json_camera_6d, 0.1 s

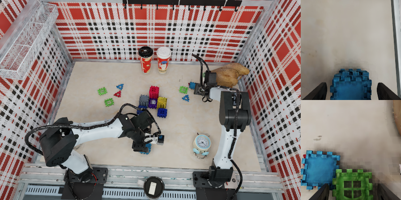R 316 -66 1147, 3 -12 99, 99 15 -1, 64. L -13 221 906, 39 55 74, -15 83 -54, 65. Camera 942, 0 -55 -84
{"right": {"position": [0.316, -0.066, 1.147], "rotation": [0.147, -0.982, -0.121, 0.989, 0.149, -0.009], "gripper": 0.064}, "left": {"position": [-0.013, 0.221, 0.906], "rotation": [0.908, -0.106, -0.404, -0.146, 0.826, -0.544], "gripper": 0.065}}

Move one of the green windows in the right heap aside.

{"right": {"position": [0.316, -0.064, 1.147], "rotation": [0.146, -0.983, -0.111, 0.989, 0.148, -0.006], "gripper": 0.037}, "left": {"position": [-0.026, 0.170, 0.892], "rotation": [0.904, -0.128, -0.408, -0.123, 0.835, -0.536], "gripper": 0.065}}
